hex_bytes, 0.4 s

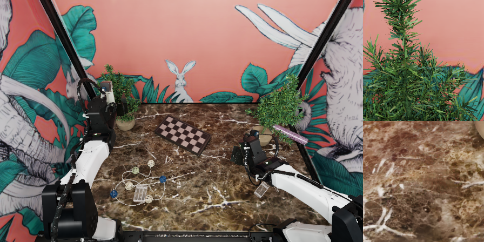R 268 754 440, 9 70 71, 98 8 -21, 80. L -279 554 591, -8 9 99, 99 10 7, 80. Camera 880, 0 77 64, 100 0 0

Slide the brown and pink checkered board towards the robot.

7E75A17D48517368C03D16D09377EE71566D7F0176
